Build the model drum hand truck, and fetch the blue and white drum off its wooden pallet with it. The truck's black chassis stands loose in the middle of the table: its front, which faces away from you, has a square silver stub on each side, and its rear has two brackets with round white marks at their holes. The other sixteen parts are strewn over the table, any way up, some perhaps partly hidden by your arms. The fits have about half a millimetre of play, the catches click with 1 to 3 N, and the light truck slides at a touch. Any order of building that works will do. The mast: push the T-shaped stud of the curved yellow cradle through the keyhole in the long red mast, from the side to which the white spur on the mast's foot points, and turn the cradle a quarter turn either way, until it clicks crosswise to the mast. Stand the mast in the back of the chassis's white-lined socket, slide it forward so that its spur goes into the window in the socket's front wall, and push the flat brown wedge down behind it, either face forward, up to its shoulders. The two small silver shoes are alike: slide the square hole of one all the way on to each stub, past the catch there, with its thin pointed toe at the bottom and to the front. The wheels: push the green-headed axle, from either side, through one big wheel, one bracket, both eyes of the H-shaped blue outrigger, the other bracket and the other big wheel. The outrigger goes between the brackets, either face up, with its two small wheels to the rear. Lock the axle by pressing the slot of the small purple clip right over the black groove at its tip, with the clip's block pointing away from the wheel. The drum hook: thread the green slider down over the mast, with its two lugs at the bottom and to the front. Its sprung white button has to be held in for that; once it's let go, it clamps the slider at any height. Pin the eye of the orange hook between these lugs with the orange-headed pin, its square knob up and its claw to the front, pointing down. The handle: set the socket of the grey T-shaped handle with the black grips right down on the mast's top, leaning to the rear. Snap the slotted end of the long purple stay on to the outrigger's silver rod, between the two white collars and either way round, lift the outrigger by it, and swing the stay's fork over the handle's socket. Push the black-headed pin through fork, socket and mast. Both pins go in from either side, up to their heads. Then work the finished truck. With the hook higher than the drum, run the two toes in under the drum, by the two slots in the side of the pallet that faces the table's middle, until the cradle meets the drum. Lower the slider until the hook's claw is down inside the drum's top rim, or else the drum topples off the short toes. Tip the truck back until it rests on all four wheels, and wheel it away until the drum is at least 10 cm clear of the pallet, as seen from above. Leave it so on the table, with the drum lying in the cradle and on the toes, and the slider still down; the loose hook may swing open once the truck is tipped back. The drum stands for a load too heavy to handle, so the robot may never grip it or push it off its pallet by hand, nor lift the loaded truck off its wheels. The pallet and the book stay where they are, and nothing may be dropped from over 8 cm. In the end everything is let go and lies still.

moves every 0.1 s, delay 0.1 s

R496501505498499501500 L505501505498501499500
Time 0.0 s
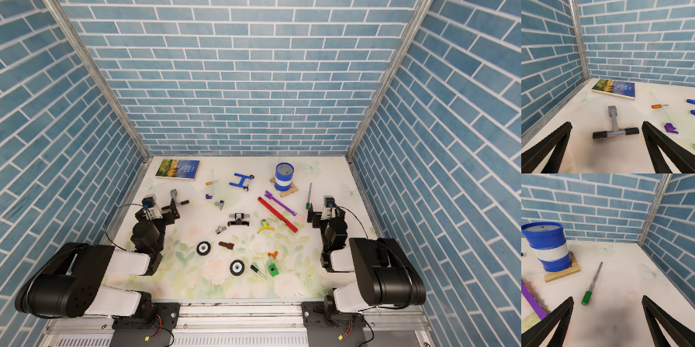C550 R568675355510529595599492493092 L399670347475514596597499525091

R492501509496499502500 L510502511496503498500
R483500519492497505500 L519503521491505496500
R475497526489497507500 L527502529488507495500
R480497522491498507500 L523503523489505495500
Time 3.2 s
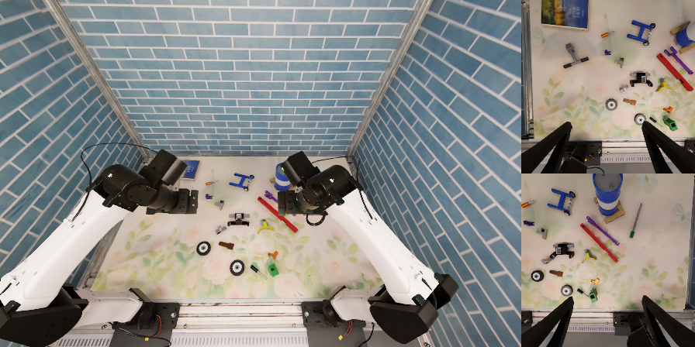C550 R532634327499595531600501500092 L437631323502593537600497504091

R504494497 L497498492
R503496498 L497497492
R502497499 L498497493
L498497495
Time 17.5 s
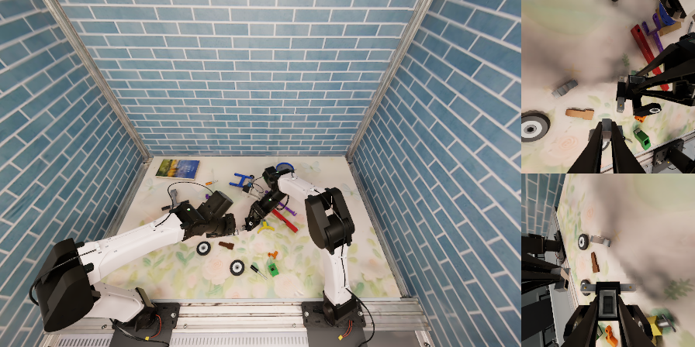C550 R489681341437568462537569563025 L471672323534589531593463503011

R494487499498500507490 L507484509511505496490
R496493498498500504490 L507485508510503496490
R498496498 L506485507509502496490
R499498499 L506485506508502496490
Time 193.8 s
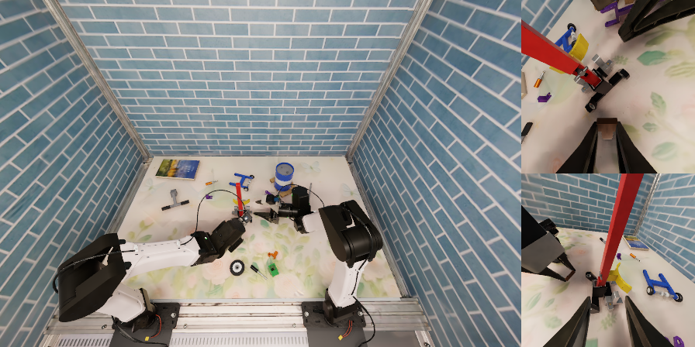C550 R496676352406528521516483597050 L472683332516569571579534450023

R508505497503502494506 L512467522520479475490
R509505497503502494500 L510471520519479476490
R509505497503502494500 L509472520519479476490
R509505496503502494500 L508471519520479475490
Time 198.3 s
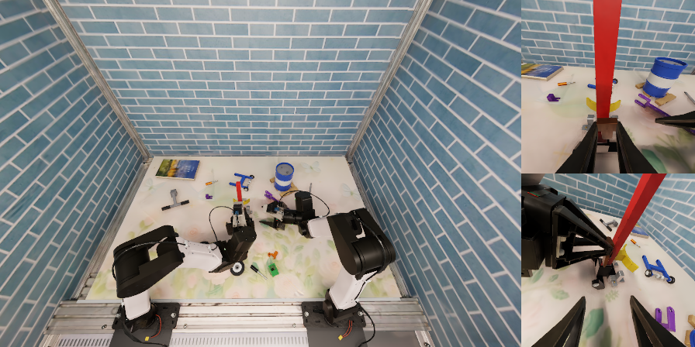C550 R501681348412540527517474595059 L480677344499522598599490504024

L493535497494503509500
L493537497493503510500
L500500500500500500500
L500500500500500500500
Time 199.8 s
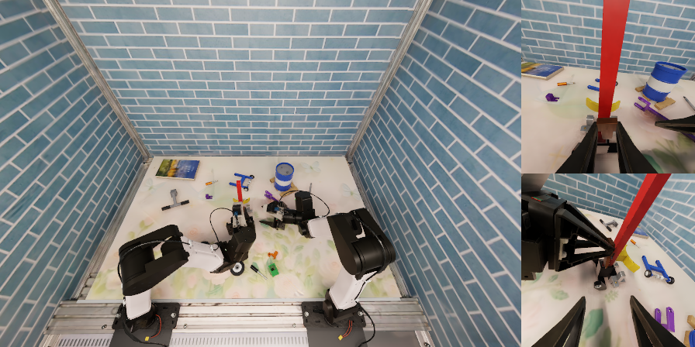C550 R501680348412540527517474595059 L480677344498520598599488505024

L501495500
L501496500
L501496500
L501495500
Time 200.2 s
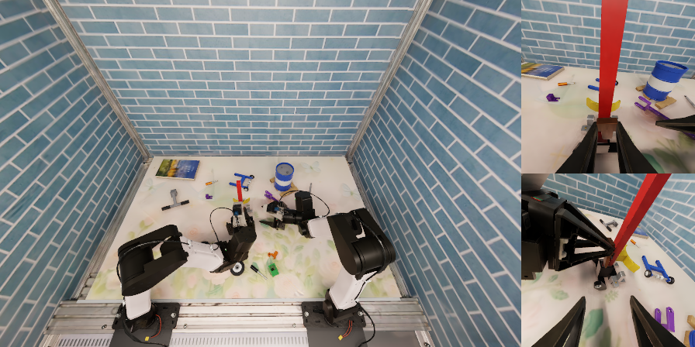C550 R501680348412540527517474595059 L480677344497521598599489505024

L501496500
L501496500
hold
hold
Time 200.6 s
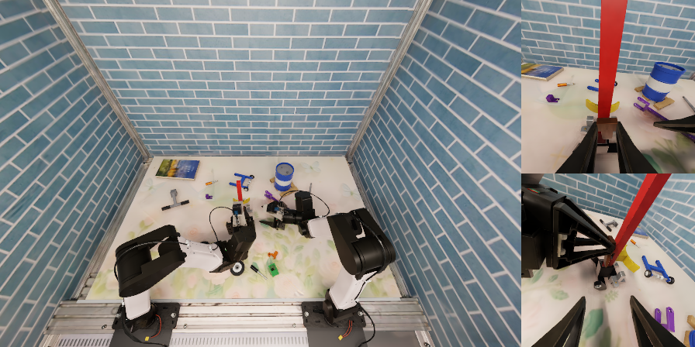C550 R501680348412540527517474595059 L480676344498520598599488504024

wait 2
L498500501499499501500
L497500502498499503500
L496499502496498505500
L495498503494498507500
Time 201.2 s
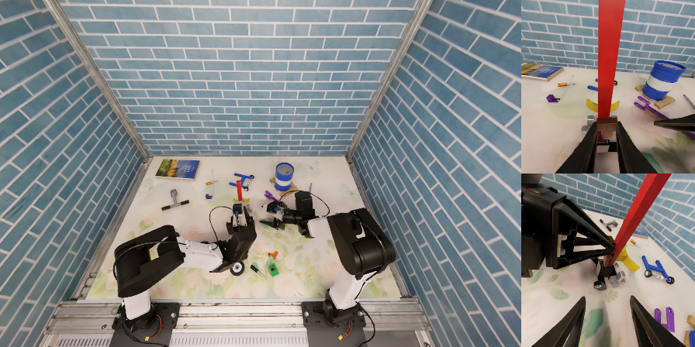C550 R501680348412540527517474595059 L480676344498523597600491505024

L494500503494497507500
L493503502495497506500
L493507501496498505500
L493509501497498504500
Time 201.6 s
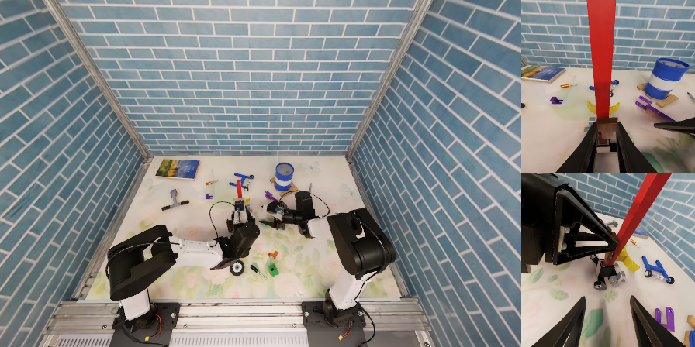C550 R501680348412540527517474595059 L480675344496526596600496506024

L494506501
L495505502
L496504502
L496504502
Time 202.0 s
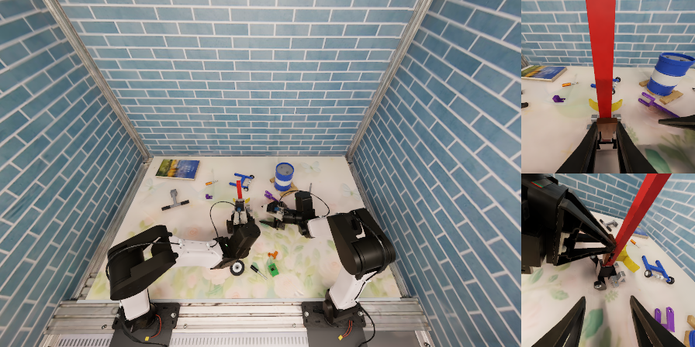C550 R501680348412540527517474595059 L479675344495527596600497506024

L496504502
L496504502
L497504502
L498504501
L499504500
L499504500
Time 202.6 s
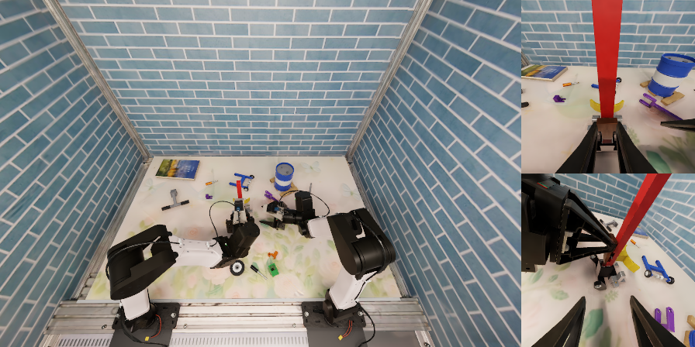C550 R501680348412540527517474595059 L479675345494527596600496507024

L499503500
L499504500
L499503500
L499503500
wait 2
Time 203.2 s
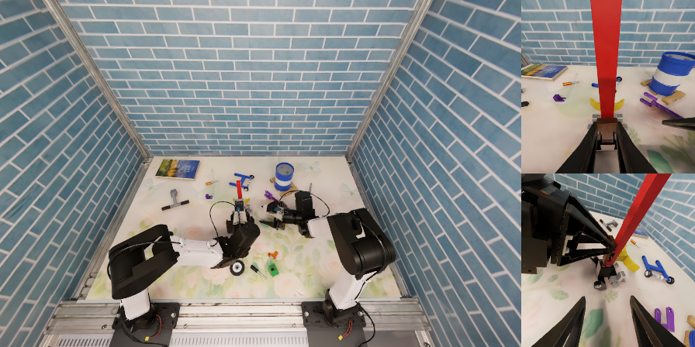C550 R501680348412540527517474595059 L479676345494528596600497507024

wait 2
L500500499
L501500498501501500500
L502500498
L502500498
L501501498
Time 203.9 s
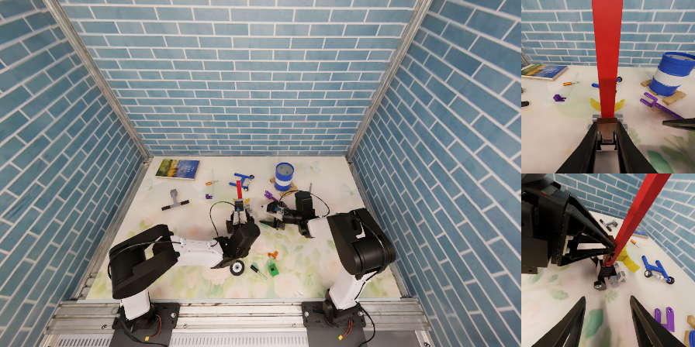C550 R501680348412540527517474595059 L479676345494527596600497507024

L501502498
L502503498
L501504497
L501504497
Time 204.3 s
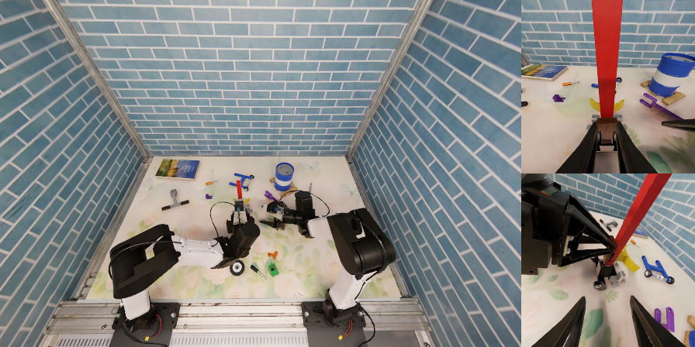C550 R501680348412540527517474595059 L479677345494527596600496507024

L501503496
L499503497
L498503498
L498504498
L499504498
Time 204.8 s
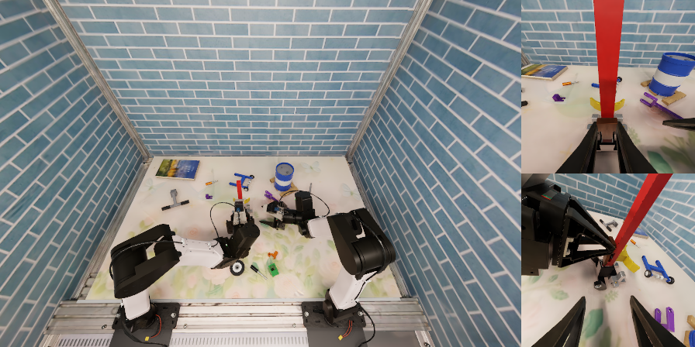C550 R501680348412540527517474595059 L479677345494527596600497507024

L500504499
L500506499
L500508499
L499509498499501502500
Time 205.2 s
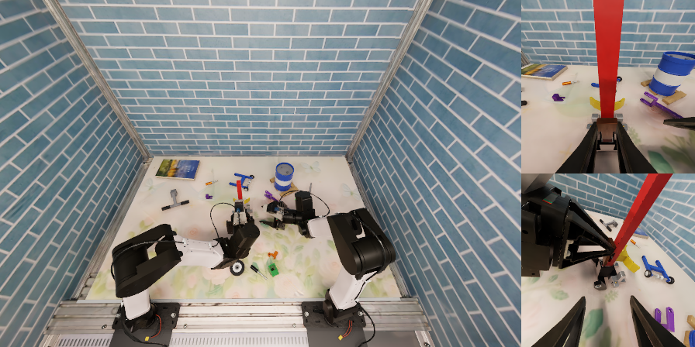C550 R501680348412540527517474595059 L479678345494527596600497507024

L499510498
L499511498
L499511498
L499510498
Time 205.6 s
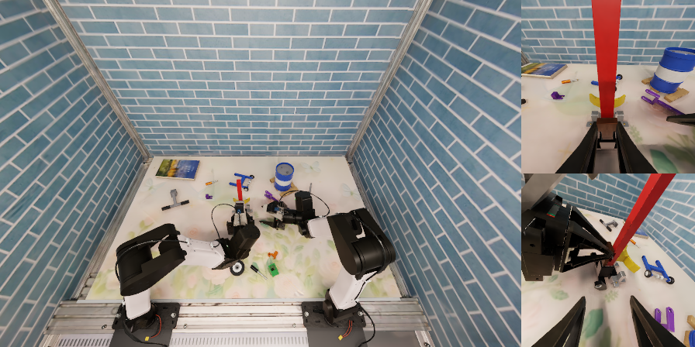C550 R501680348412540527517474595059 L479681345494527596600498507024

L499510498
L499509498
L499511498
L499513498
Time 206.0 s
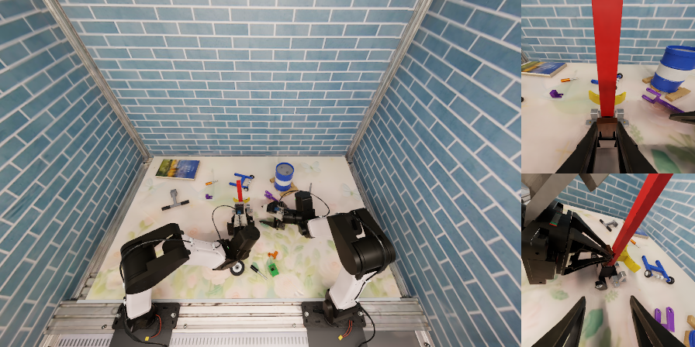C550 R501680348412540527517474595059 L479682345494526596600497507024

L499513498
L499514498
L499513497
L499512497
